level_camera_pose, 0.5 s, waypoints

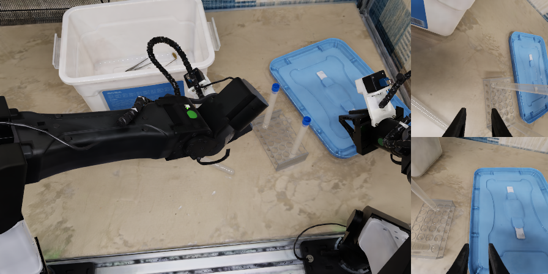R 299 596 401, -35 56 75, 90 0 43, 24. L 47 587 387, 24 73 64, 84 -49 25, 30. Camera 714, 0 86 51, 100 0 0
R575649350465556575590500543024 L512647347524573564584451525030

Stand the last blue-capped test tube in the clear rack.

R575649350464556575590500543024 L502652343505593536572472563030
